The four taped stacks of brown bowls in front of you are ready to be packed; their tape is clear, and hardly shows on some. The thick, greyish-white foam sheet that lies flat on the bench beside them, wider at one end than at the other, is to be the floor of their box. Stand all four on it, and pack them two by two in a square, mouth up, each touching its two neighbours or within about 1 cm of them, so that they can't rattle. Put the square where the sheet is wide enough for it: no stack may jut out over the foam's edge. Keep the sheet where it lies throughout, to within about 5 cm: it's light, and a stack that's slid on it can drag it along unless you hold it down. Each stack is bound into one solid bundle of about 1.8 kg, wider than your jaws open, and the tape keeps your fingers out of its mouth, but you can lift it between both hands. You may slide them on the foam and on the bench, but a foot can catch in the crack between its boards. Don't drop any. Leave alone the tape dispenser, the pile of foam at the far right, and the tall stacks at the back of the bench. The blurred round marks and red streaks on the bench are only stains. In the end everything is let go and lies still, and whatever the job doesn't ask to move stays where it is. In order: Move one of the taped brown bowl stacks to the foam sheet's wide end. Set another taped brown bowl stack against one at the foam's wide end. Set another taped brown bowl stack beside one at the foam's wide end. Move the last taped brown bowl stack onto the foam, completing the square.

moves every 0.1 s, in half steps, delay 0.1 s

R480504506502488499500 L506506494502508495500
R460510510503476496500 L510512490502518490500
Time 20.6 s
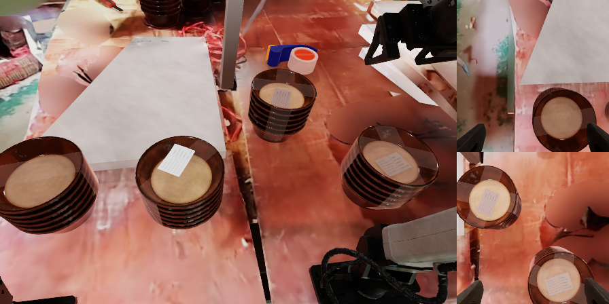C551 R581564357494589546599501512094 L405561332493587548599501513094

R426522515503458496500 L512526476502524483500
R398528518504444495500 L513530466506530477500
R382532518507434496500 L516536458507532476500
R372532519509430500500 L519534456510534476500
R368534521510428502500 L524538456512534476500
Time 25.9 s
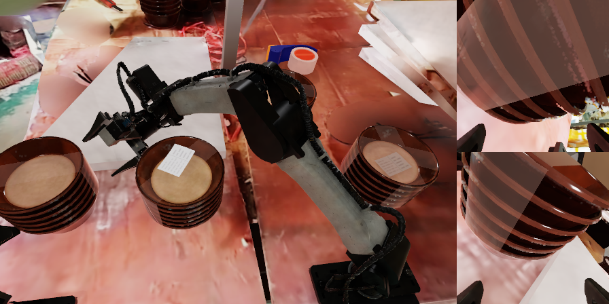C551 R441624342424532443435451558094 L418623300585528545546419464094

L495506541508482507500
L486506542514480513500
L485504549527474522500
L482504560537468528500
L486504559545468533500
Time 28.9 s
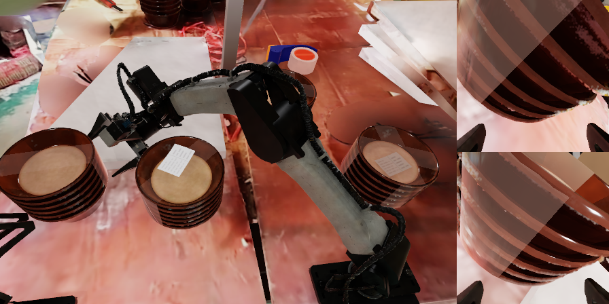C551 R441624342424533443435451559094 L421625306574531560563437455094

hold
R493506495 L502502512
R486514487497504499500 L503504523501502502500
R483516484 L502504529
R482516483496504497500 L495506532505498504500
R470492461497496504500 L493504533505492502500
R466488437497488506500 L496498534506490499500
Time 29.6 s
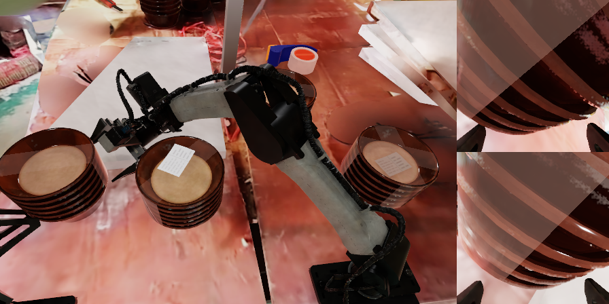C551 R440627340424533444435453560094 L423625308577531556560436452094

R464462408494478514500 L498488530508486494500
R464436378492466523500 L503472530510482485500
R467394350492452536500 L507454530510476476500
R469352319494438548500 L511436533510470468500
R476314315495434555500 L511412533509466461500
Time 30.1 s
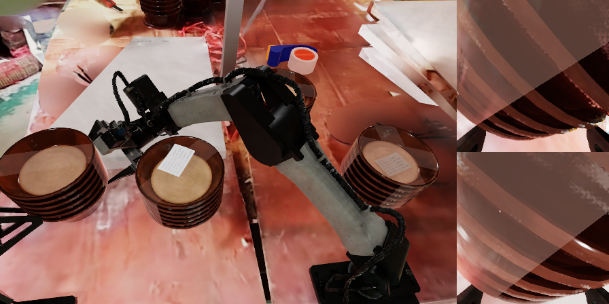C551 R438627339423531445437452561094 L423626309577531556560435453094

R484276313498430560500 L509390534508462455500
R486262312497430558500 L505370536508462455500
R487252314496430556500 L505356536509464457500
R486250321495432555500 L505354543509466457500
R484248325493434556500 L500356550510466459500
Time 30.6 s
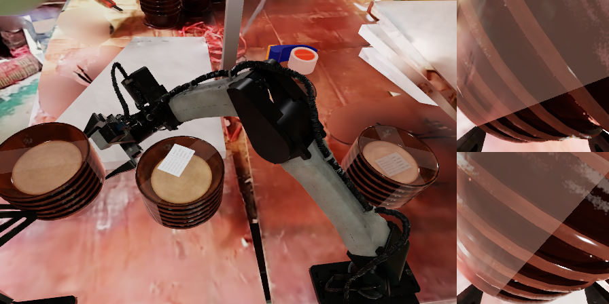C551 R439620338422530444438449560094 L423620309576531558561435455094

R479254341494436557500 L490366571511470462500
R476258354495438559500 L485374587514472463500
R472268375499442562500 L484384615518478461500
R471278391503446564500 L488390634519482460500
R472288409506452567500 L498396653521490459500
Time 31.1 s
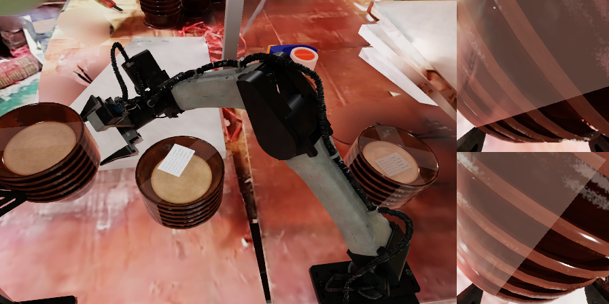C551 R438612344419527448442448563094 L421612315579533552559437450094

R471298420511458567500 L510400663520496457500
R479306427517464566500 L529404664520502457500
R485320429521470561500 L549406660521508459500
R494334426525474555500 L570406648519510460500
R498330424528478553500 L585396638519510458500
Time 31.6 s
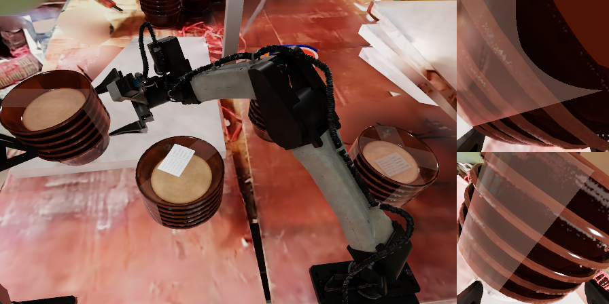C551 R443607361410519461457445572094 L420611338588532535548437439095

R495328414532480551500 L591392624520506457500
R488328409535478549500 L593392614522502456500
R475340398536474546500 L586402597522496456500
R463348393537470544500 L580408586521492455500
R450352386537466544500 L572414575523488454500
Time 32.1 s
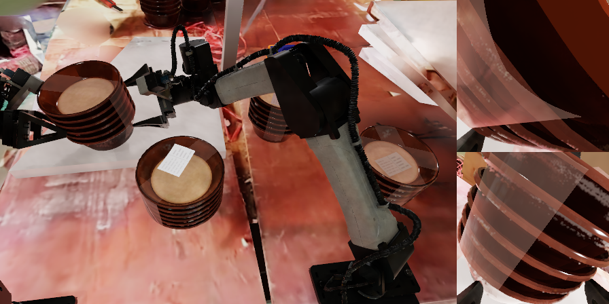C551 R454609370405517474469445578094 L427613351592533519537437431095

R444356383539462543500 L567416571523486454500
R438352379540460545500 L563412564524484456500
R435348378540458545500 L561406563524482456500
R431366383532460539500 L559410559524484460500
R428386387527462533500 L558420557523486463500
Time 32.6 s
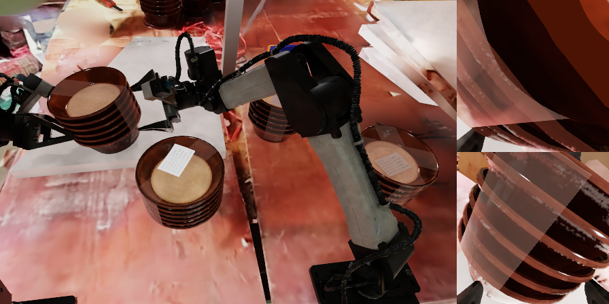C551 R456613371404518477470447579094 L429617352593532516534434433095

R435420408519470524500 L549436553521490471500
R442454429509478513500 L542454548518494479500
R458490459502488504500 L528472539516498487500
R476528488494498492500 L513492534515500494500
R494538506492504489500 L502498524515502499500
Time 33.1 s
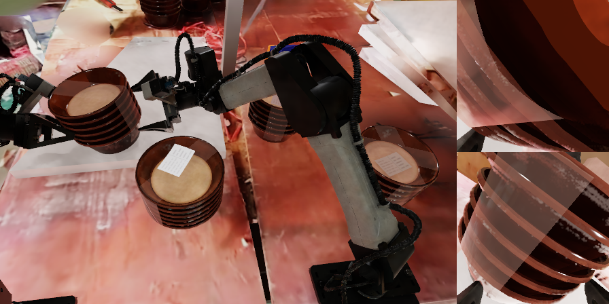C551 R456613371404519478471448580094 L429618353594532514533433433095

R509544520489508488500 L488500511514502501500
R514524522494504494500 L474498502510498502500
R519502524 L466498496507496501500
R515500519 L470498498
R512498518 L482500500
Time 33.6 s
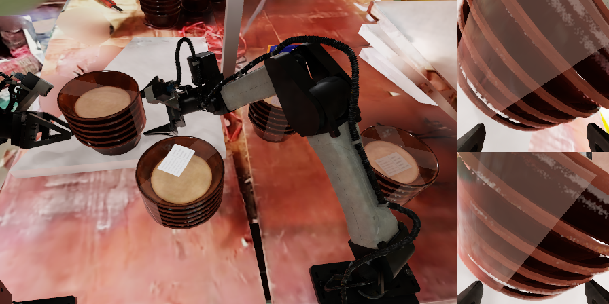C551 R458619373405524480471453583094 L426617354593532515533437430095

R506494511 L495500503
R500494504 L499502503
R500492504 L500502504
R499492503 L498502505
R498492505 L498502505
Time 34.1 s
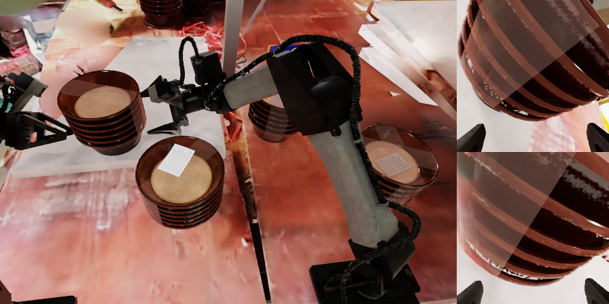C551 R460619374405524480471454584094 L425617353593532516534438429095

R498492505 L500502504
R499496507
R500502504
R501506502
R500506500
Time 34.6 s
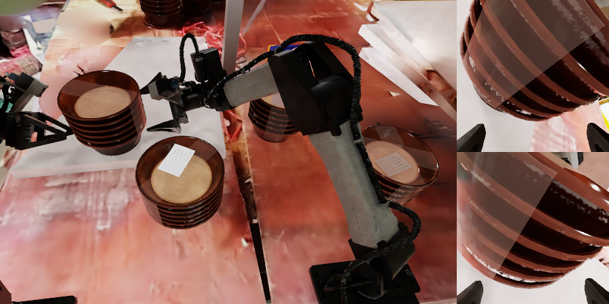C551 R460617375405523480471453583094 L425617354593532516534438429095

R500508500
R500508500
R500506500
hold
hold
hold
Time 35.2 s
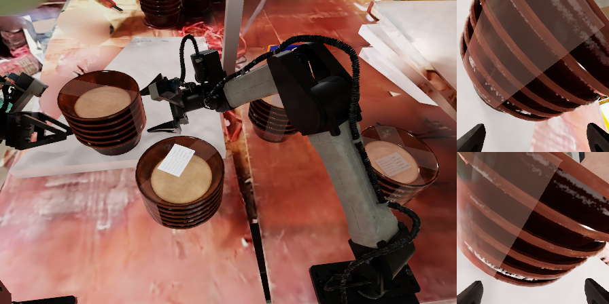C551 R460618375405523479471453583094 L425617354593532516534438429095

R505506504497508495500 L496506505501492506500
R512514510494514489500 L490512507502486512500
R523520513490524481493 L492506502501478520500
R533526514485532472493 L492488498503470528500
R542524511482538466491 L494468497507466535500
R545508512483542464494 L492466498507462539500
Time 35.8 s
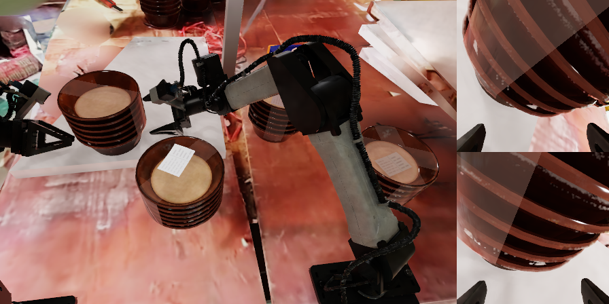C551 R461623376405528484473458586088 L425621352591537521541437435095

R547506511480544463491 L496476500506458540500
R547498511482546462494 L498484501506456540500
R546494509480548463491 L502486508506452540495
R547492507480548463494 L501482515509448543495
R548494504479552461490 L498480522515438542495
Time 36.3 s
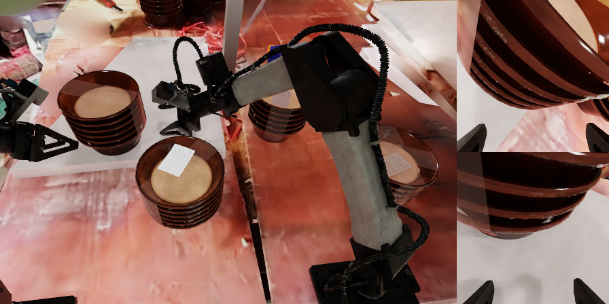C551 R469628378413550502487475596073 L429616345572556541569449449091

R550498500477554460493 L494478526522432541500
R549500494474556460489 L491476530530426539500
R549500490474556460492 L489472535535422536500
R549496490476556463489 L488470536542422532500
R549492494477554465493 L483464536546424527500
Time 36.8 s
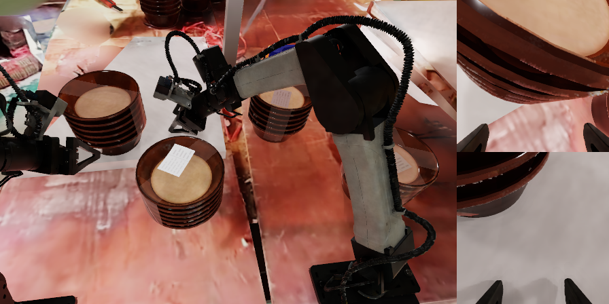C551 R476630380428568514509489599057 L436617341546568557589467468088

R549492499478554467493 L478460539552428525500
R550492500479552466500 L475452538555430523500
R550492500480552467500 L478444539557436522500
R547492500481550469500 L481434540560438518500
R540490499486544474500 L483430541558446515500
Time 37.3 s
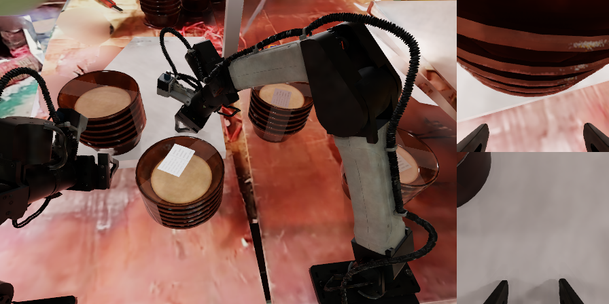C551 R482632379446582519534500594047 L442623339516567573599489488088

R531490499489538479500 L487436539554452512500
R518490500494528485500 L490446532542462507500
R510490502499520489500 L497452529538472503500
R504506500500514491500 L493448538534476495500
R502518499501508493500 L491444548534480491500
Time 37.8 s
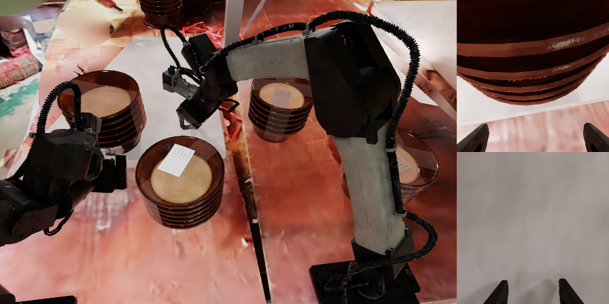C551 R486630380459589521551503586047 L445622341497558582600505500088

R516548487495506487500 L493434554535484488500
R527570474490506481500 L499424562537488485500
R545592458482506471500 L501402570545488483500
R563618439473506462500 L505388577550490480500
R560616438474506464500 L507378589555494480500
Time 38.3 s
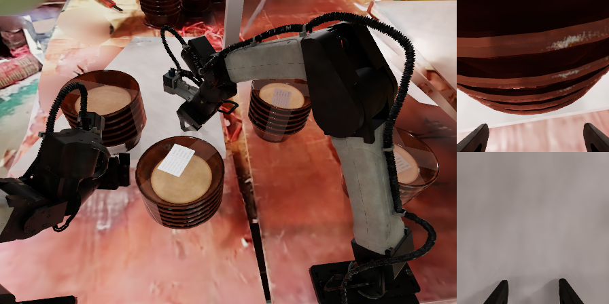C551 R487632380460589521553504585047 L445623344494556583600506503088

R559614441475506466500 L509372602560498481500
R559614441475506466500 L510378612558502485500
R559614441475506466500 L509388618555504489500
R557614442475506466500 L508394625553504490500
R557614440475506466500 L513394631553508490500
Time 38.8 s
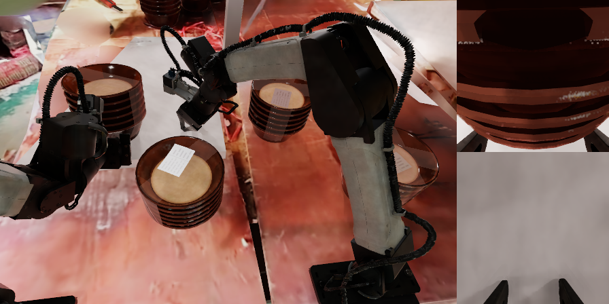C551 R487632380461589521553503585047 L443620357492547588600506506088

R559614441473506467500 L516396632554508491500
R559614441473506467500 L512396632554508491500
R557614442473506467500 L506396630555506493500
R557614442473506467500 L499396630554504494500
R559614441473506467500 L495396627554502494500
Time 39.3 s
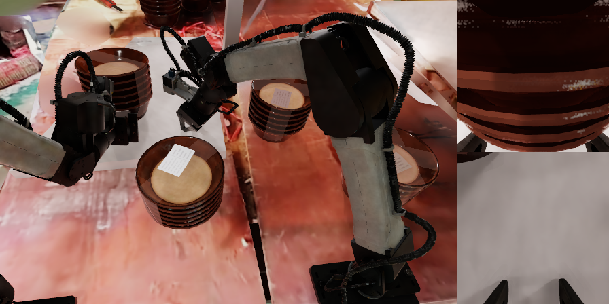C551 R487632380461590521553503585047 L443622376495541591600505503088

R559614441473506467500 L491398627553500497500
R558614439473506467500 L487398625553498497500
R557614442473506467500 L483398625553496497500
R559614441473506467500 L481396617550494496500
R557614440473506467500 L477396610548494497500
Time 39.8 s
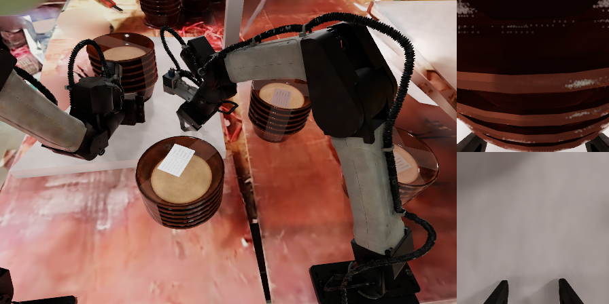C551 R487632380461590521553503585047 L443623395498535594600505501088

R557614440473506467500 L477394592548492497500
R559614441473506467500 L476394578546492496500
R559614441473506467500 L476392561544490497500
R557614440473506467500 L476390549543490495500
R558614439473506467500 L476390540543490495500
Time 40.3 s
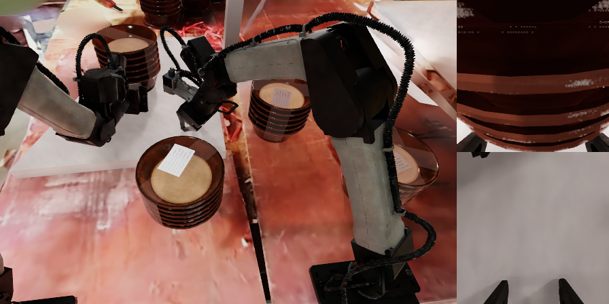C551 R487632380461590521553503585047 L443624406498532595600506500088

R558614439473506467500 L477388537541490496500
R535574463484506479500 L476388536541490496500
R512536484495504491500 L476388536543490495500
R503500494500504496500 L472406524535484493500
R498464501504504498500 L470428507527480490500
R500466500503504496500 L472428495527480490500
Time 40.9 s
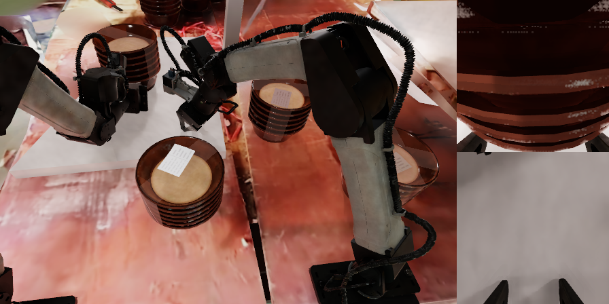C551 R487632380461590521553503585047 L443625407499531595600506500088

R500470500504506498500 L472426481527480490500
R502480499504506498500 L473428483527480490500
R503486496504504498500 L476422488527482490500
R501484497505504497500 L482416496529484491500
R501484497505504497500 L485416497529486491500
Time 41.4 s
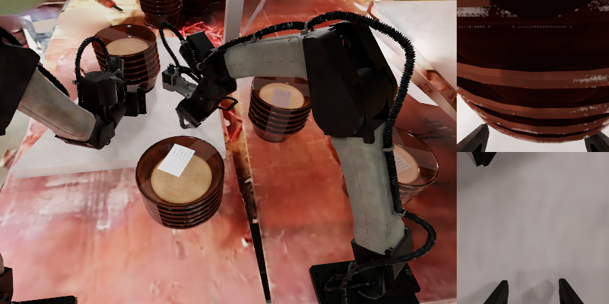C551 R486630380461590521553503584047 L441626405495532595600506503088

R502484499505504497500 L485416497529486491500
R502484499 L485416497529488491500
R503484501 L488418502528490492500
R503484501 L492426506528492492500
R500484500 L497434511526494493500
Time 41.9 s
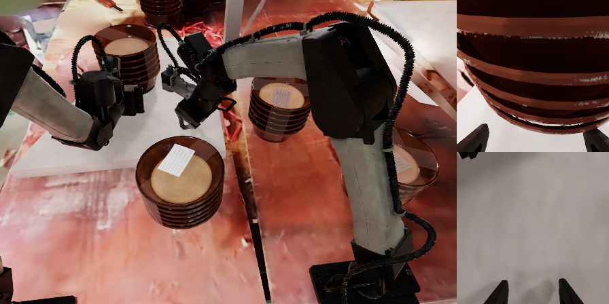C551 R486630380463590522555501584047 L439624403492531595600505506088

R499490498 L496440514524496494500
L496442514524496494500
R501504497 L496442514522496495500
R503506496 L496444514522498495500
R504506498 L496446514520498496500
